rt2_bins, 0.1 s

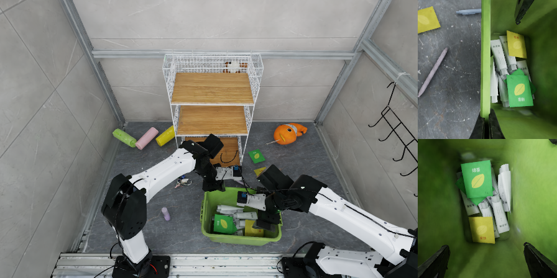R 146 -104 153, 6 37 -93, 98 -17 -1, 87. L 239 13 157, -12 -49 -86, -99 6 11, 3. Camera -129 59 883, 65 1 -76, 1 -100 0

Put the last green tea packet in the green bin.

0 128 120 136 132 123 123 0 128 128 128 128 128 128 255
